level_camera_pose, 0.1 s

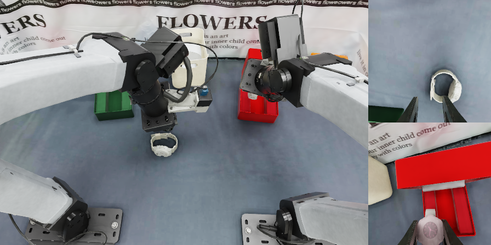R 171 488 399, 1 79 61, 96 17 -23, 32. L -44 522 309, 20 97 11, 14 9 -99, 33. Camera 607, -1 86 51, 100 1 0
R543622350501579561596517477032 L489631327520597511514509401033

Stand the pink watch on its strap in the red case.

R546624350509575566598505481027 L487633327510599506512504401033
